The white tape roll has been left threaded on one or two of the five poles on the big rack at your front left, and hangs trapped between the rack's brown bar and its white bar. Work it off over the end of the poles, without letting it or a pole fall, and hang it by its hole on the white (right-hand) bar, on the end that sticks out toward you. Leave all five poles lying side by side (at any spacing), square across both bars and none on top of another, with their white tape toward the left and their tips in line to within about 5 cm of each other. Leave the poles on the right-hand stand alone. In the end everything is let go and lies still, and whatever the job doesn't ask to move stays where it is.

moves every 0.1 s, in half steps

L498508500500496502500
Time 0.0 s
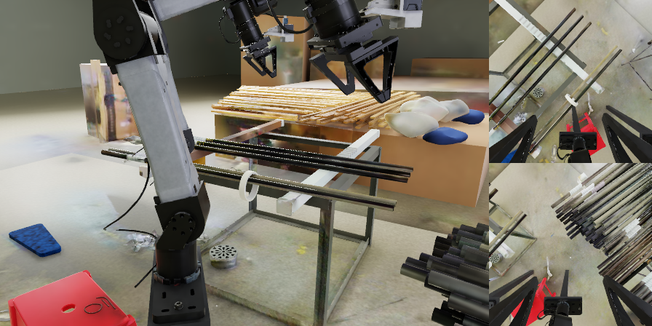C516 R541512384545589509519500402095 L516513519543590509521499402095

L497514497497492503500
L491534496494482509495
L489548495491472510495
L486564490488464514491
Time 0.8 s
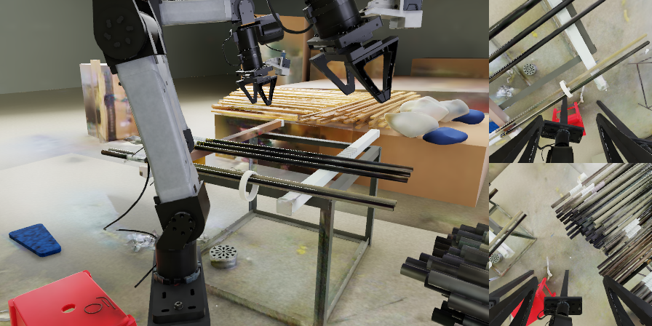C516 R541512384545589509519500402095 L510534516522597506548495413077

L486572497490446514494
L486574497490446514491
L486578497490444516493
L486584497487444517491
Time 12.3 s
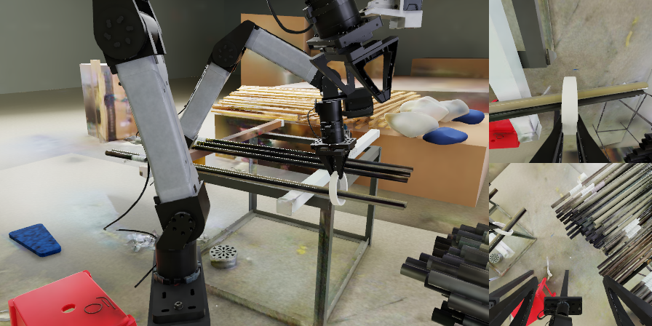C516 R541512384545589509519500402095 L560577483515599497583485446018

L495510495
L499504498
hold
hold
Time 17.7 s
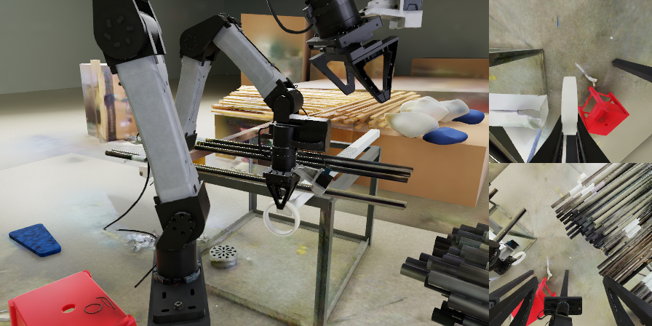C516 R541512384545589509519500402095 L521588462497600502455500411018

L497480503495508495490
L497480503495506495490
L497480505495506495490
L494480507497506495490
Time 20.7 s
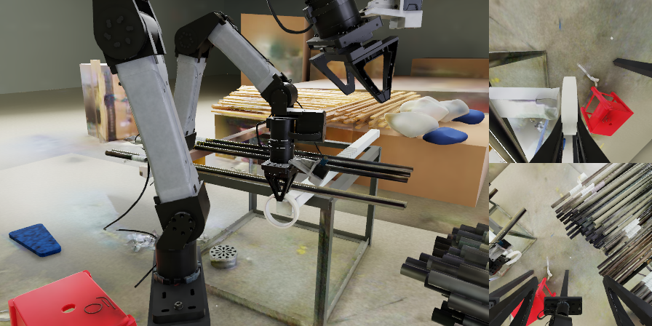C516 R541512384545589509519500402095 L522585469500600499453499412018

L528504553
L526508552501506502490
L513512536503508505490
L509516529503508505490
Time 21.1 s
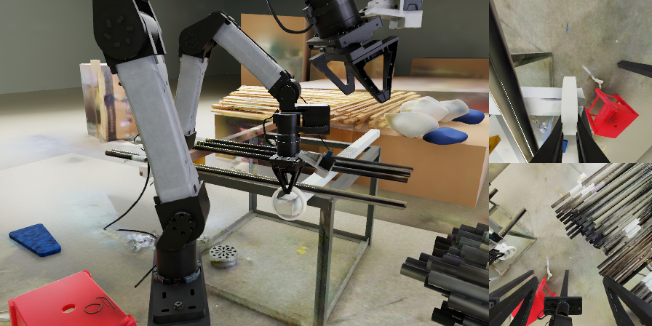C516 R541512384545589509519500402095 L527584477502600499453500412018

L508516527503508505490
L509516529503506505490
L510516525503504505490
L505518520503504505490
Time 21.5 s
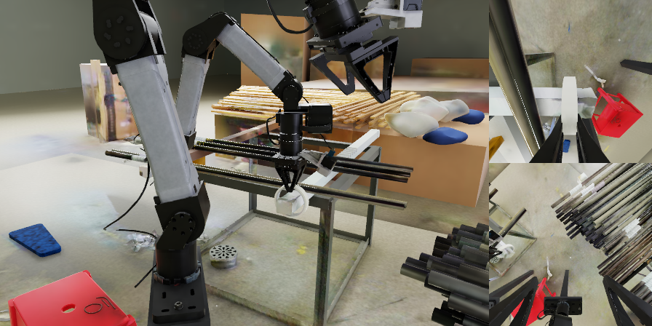C516 R541512384545589509519500402095 L529584481502600499452500412018

L502520515501504504490
L502522517501502504490
L504524517500502506490
L501522511500502506490
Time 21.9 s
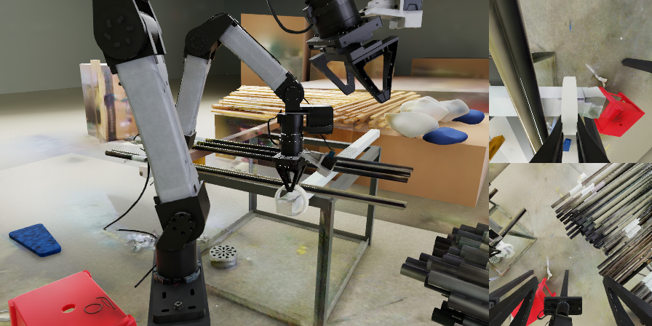C516 R541512384545589509519500402095 L530585484501600499452500412018

L502522507
L501520504
L501520502
L502518500
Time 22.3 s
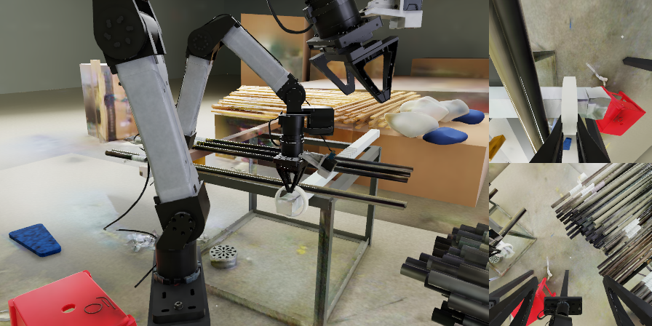C516 R541512384545589509519500402095 L530586485500600499451499413018

L500516498
L502514499
L502514499
L502514499
L500512498
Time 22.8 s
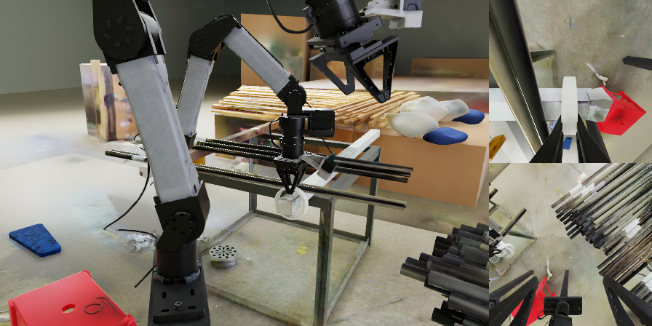C516 R541512384545589509519500402095 L530587485499600499451499413018

L500508498
hold
hold
hold
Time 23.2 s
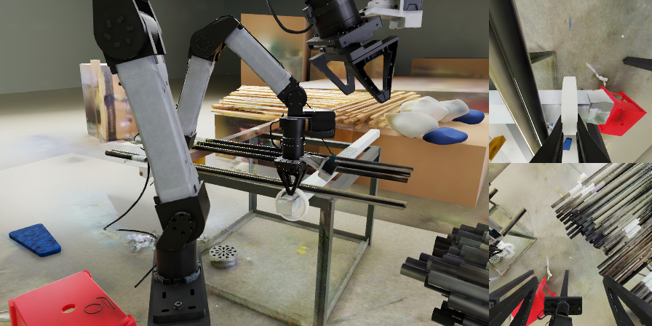C516 R541512384545589509519500402095 L530588484499600499451499413018

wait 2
L498502500502500500514
L498502500502500500514
L498502501502500500512
hold
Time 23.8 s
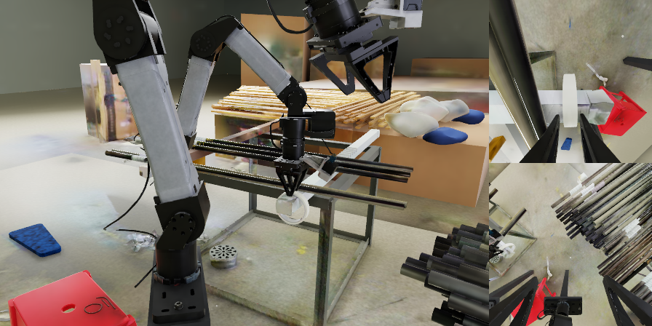C516 R541512384545589509519500402095 L530588484499600499451499413030

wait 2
L498488501
L498476501
L497438503502500500508
L501402502500500498508
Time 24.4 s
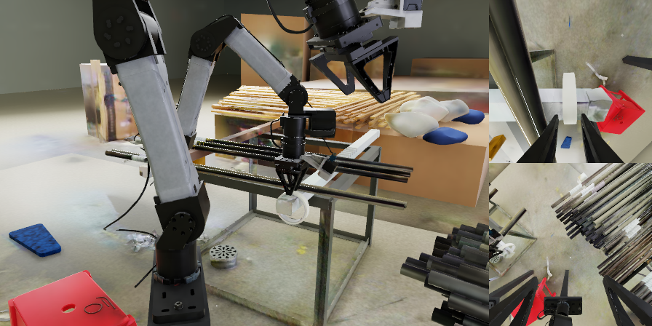C516 R541512384545589509519500402095 L530586484498600499451498413036

L501366502500500498527
L498346501500500498523
L487370503502500500522
L474404504501500504510
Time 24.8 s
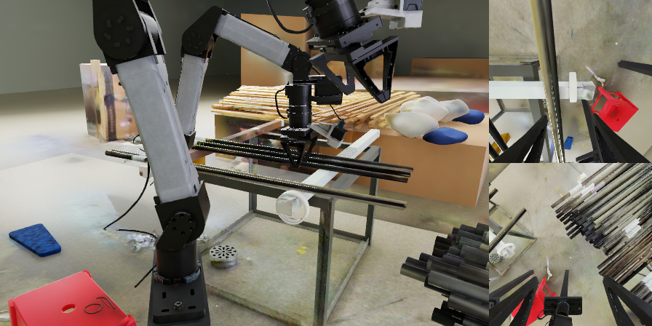C516 R541512384545589509519500402095 L535566484503600499451500413068

L466446506502500509505
L472468505502500509500
L483476504
L491476504
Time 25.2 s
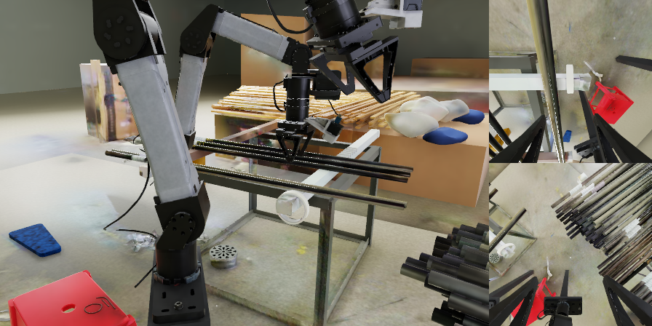C516 R541512384545589509519500402095 L531563484498600499451498413070

L495478503
L498478501
L498480501
L498484501
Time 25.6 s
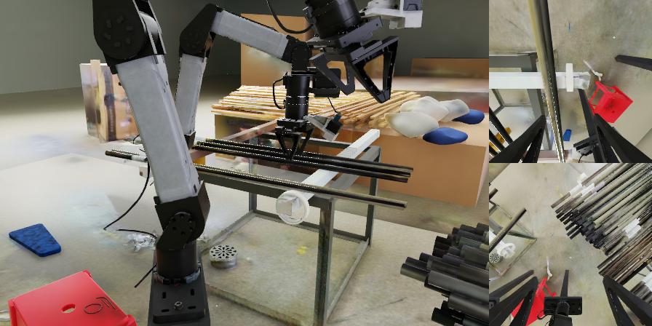C516 R541512384545589509519500402095 L531562484498600499451498413070

L500490502
L500496500
hold
hold
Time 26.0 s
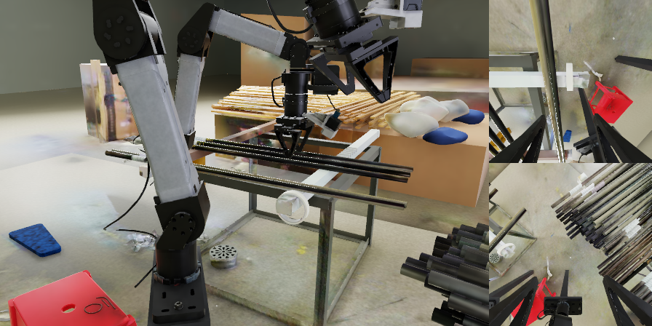C516 R541512384545589509519500402095 L531561484499600499451499413070

hold
hold
hold
hold
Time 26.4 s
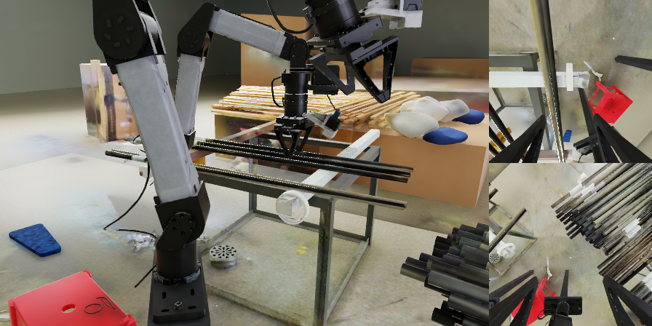C516 R541512384545589509519500402095 L531561484499600499451499413070

hold
hold
hold
hold
